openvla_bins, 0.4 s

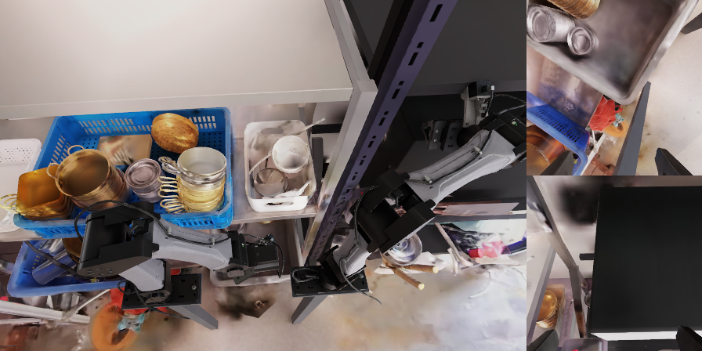R 439 -120 704, -4 -43 90, 100 -5 2, 92. L -73 243 856, -5 22 97, 51 85 -16, 65. Camera 1307, 0 -53 -85

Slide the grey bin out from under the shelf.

128 128 128 128 128 128 255 129 152 157 137 129 144 179
